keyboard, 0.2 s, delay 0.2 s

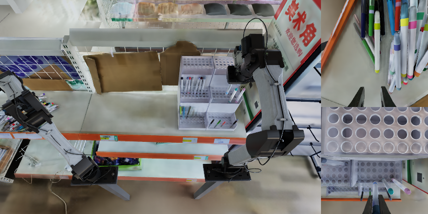R 306 583 518, 2 89 46, 100 -2 -1, 9. L -650 797 499, -2 100 -1, -56 -1 83, 25. Camera 888, -1 84 54, 100 1 0

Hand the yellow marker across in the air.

R> x9 L> d1
